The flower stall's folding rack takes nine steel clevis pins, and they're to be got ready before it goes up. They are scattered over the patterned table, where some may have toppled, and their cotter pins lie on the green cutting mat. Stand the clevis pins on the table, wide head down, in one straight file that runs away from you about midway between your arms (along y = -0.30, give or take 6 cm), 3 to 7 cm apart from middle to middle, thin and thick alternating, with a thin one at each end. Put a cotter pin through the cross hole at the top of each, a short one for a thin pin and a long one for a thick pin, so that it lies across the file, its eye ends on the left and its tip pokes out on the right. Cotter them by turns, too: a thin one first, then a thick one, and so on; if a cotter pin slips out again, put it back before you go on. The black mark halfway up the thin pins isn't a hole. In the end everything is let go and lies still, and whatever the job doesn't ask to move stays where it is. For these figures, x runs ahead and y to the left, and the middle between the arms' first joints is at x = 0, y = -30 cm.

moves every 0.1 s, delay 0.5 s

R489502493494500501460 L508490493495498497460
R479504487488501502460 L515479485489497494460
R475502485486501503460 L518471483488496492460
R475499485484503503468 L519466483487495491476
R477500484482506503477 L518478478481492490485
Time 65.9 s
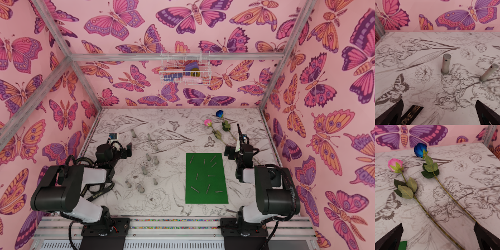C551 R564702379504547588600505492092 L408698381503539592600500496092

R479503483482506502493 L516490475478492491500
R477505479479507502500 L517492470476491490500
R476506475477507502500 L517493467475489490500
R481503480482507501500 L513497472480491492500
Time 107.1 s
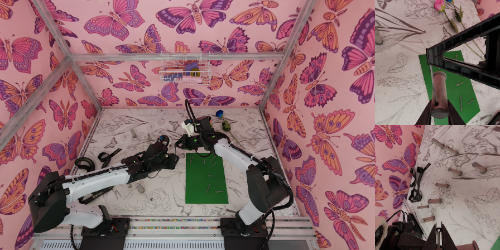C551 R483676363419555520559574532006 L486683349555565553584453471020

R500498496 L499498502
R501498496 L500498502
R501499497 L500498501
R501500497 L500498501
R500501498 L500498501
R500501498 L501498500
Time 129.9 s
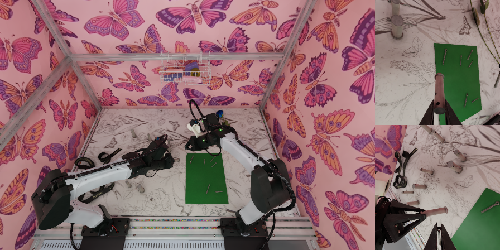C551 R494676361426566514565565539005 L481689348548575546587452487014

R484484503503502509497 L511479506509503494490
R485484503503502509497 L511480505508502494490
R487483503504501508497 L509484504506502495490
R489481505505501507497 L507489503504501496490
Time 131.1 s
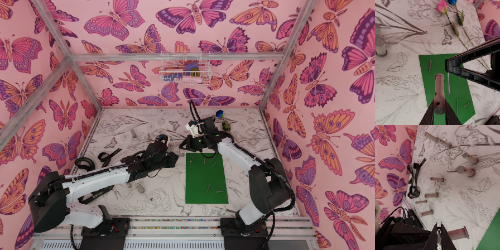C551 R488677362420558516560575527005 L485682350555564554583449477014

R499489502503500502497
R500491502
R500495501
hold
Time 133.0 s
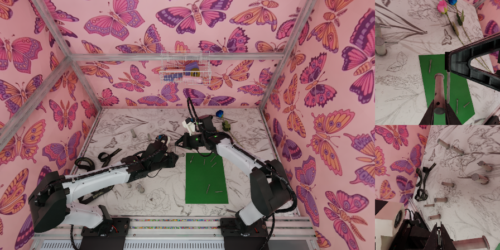C551 R483671362416552518555578531005 L485682350555564554583448478014

R502518498497502496497
R501512500498501497497
R500509499
R500507497
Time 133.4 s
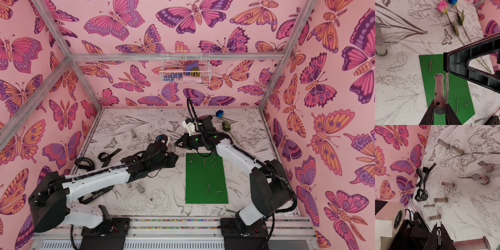C551 R483672362417552519555577531005 L485682350554564554583449478014

R501505495
R501502495
R502499497
R502498497 L501498501
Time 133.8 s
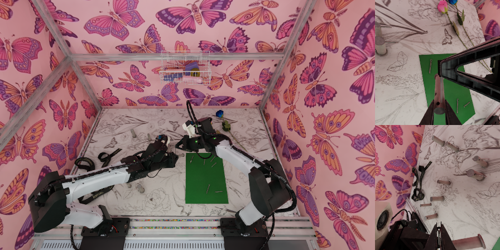C551 R483676361419555519558576528005 L485682350554564554583449478014

R502498497 L501498501
R503498497 L501498501
R503498497 L501498501
R503498497 L501498501
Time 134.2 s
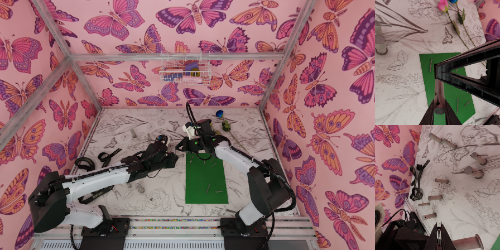C551 R483678360419556518559576528005 L485683350554565553583449478014

R503498497 L501498501
R502498497 L501498502
R502498498 L501498502
R501498499 L501498502
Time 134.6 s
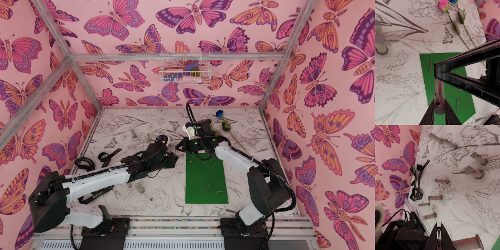C551 R483678360419555518558576528005 L485683350554565553583449478014

R501498500 L501498502
L500498502
L500498501
hold
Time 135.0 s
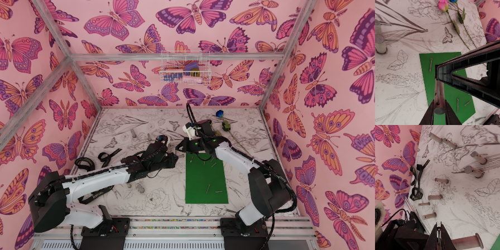C551 R483678360419556518559576528005 L485683350554565553583449478014

hold
hold
hold
hold
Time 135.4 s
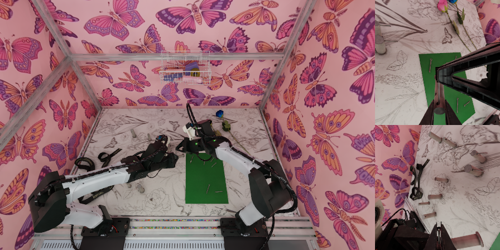C551 R484678359419556518559576528005 L485682350555565553583448478014

hold
R500499500501499500497 L500500500502502502490
R502500499503498500497 L500500500503503503490
R501500498505496499497 L499500500504505504490
R500500497506496499497 L499501500505506505490
R500501497506495499497 L499501499505506506490
R500501497506495499497 L499502498505507506490
R500502496507495498497 L498502499505507507490
R499502496507495498497 L498502499505507507490
R499503496507495498497 L498503498505507507490
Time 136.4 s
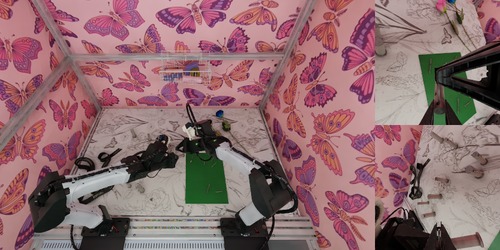C551 R484677359419556518558574533005 L485682350555564553583451474014

R500504496507496498497 L498503498505507507490
R499504495507496498497 L498504498505507507490
R499505495507496498497 L497504499505507507490
R499505496505497498497 L498504498504506506490
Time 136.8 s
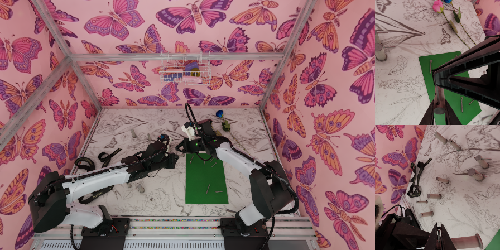C551 R484676359418555518557572540005 L486682350555564554583455467014

R500506496504499498497 L498504498502504504490
R500507495 L499504497501503503490
R500507494 L498504497500502502490
R500506496 L498504497500502502490
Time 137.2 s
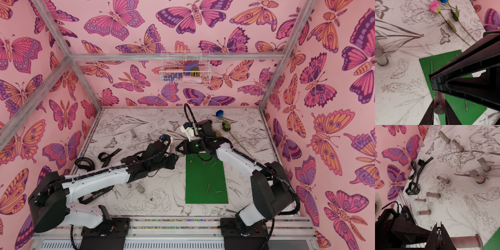C551 R483676357418555518556568547005 L486682350555564554583461461014

R499505498 L498504497
R499505499 L499505497
R499506499 L499505497
R499506499 L498505498
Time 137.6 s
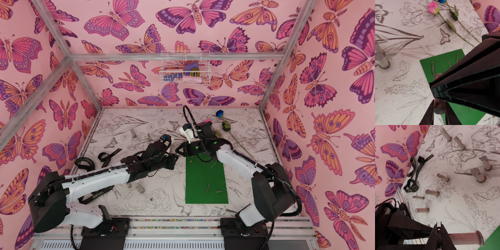C551 R484678355419556517556566550005 L485681350555564554583464458014

R499505500 L498504499
R499504500 L499503499
R499504501 L499503499
R500503501 L499502499
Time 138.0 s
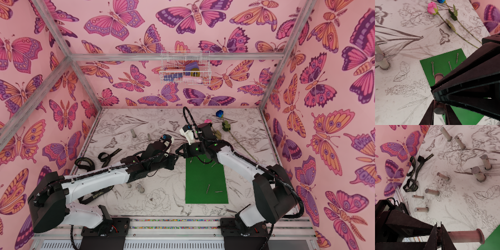C551 R484678355419556518556565551005 L485682350555564554583465457014

R500502501
hold
hold
hold
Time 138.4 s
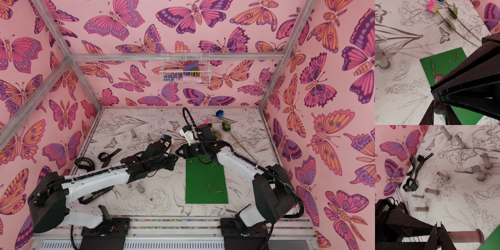C551 R483678354419556518556565551005 L485682350555564553583465457014

hold
hold
hold
hold
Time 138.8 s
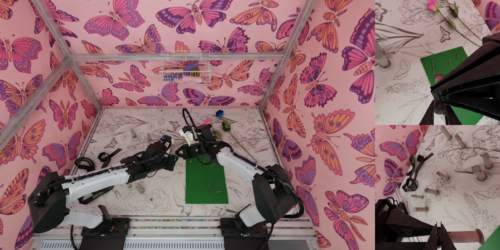C551 R483679354419556518556565551005 L485683349555565553583465457014

hold
R501501501500500500515
R500500501500500500515
R500500500500500500512
R499499499 L502498501
R499499499 L502498501
R499499499 L501498501
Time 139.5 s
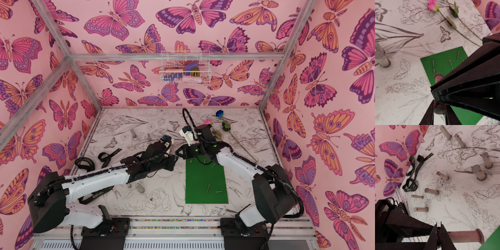C551 R483679354419556518556565550006 L485683349555565553583465457014

R512494495497500499500 L501498501
R526489492495501497500 L502498501
R527488491495501497500 L502498501
R526497487491502493500 L501498501
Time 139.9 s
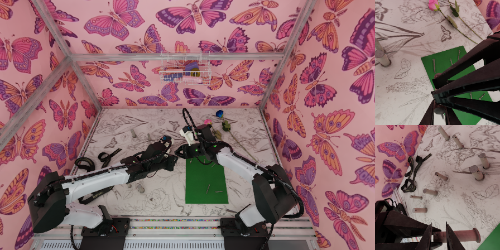C551 R484679355420556519557565550018 L485683349554565553584465457014

R521510483487504489500 L501498501
R522520481483507485500 L499498502494496498490
R525523481482510483500 L497499504488491497490
R528522482482513482500 L496499504482487497490
R528521482483514481500 L494502505478485497490
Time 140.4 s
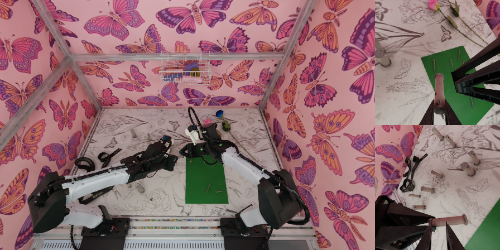C551 R491677354422559521561565545018 L485683349554565553584465457014

R529522482484515480500 L492510502475484499490
R529523481484516480500 L489516499474483500490
R530524481484517479500 L489517497473483501490
R531525480484517479500 L489516497474482501490
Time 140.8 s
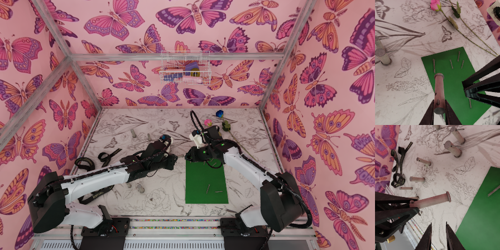C551 R498685348433573515573562529018 L484680351553566553585461464014

R532527479485518478500 L488514497474481501490
R534529478485518478500 L488515496474480502490
R535532476485519477500 L487515496474480503490
R536533476485520476500 L486515495474479503490
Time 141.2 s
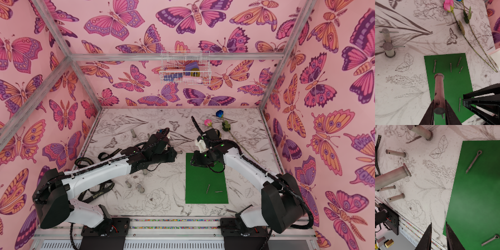C551 R505691344449585512586551510018 L483679354547574548587453487014

R536532475486520475500 L485516494476478505490
R537533475487520475500 L484516493478477507490
R536535476489519476500 L484516493479477510490
R534536478490518477500 L482516494481476512490
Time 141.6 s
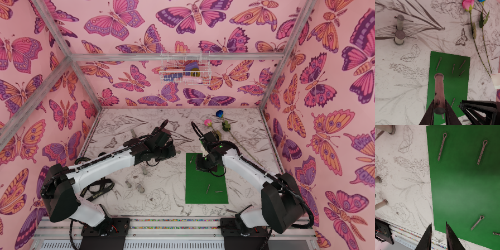C551 R512697340466593510593535491018 L481679356540582541586451512014

R526535484492513482500 L480516494481475513490
R519532489494509487500 L478516493481474514490
R512521494497505491500 L478516493481474514490
R509512496498503494500 L477516491480474514490
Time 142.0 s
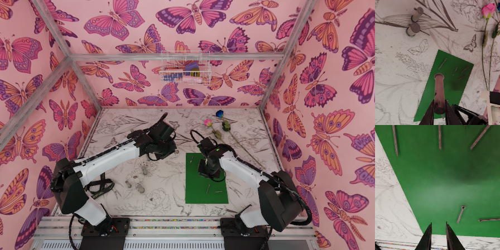C551 R520705334484599505595516472018 L480679357532588535582456537014

R507506496498502495500 L476516490479474513490
R508506494497501494500 L474516490478474512490
R510506492496501494500 L473516489478474511490
R510506492496501494500 L474517488478474510490
